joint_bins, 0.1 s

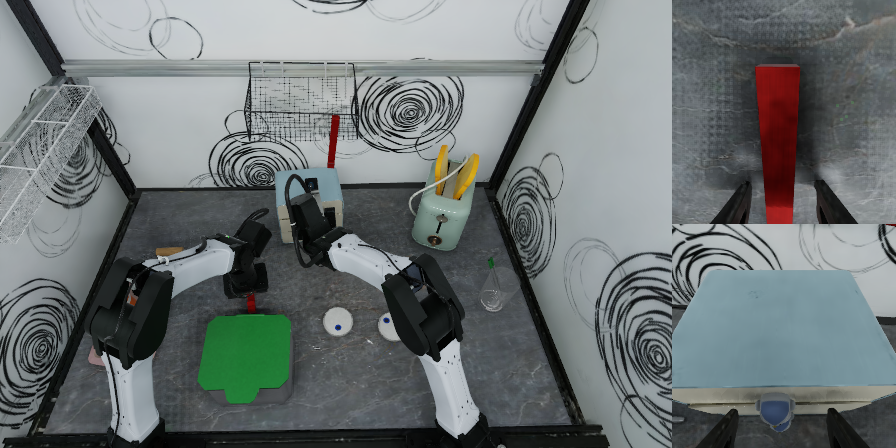R joints 37 122 93 -5 27 18, 516 -10 144, 86 7 -50, 9 -100 0, 59. L joints -24 115 77 -43 -7 -36, 373 154 17, 20 4 -98, 19 -98 0, 44. Camera -132 -48 895, 63 -2 -77, -2 -100 1

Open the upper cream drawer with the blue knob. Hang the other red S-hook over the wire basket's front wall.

128 130 130 128 128 128 172 128 128 128 128 128 128 127
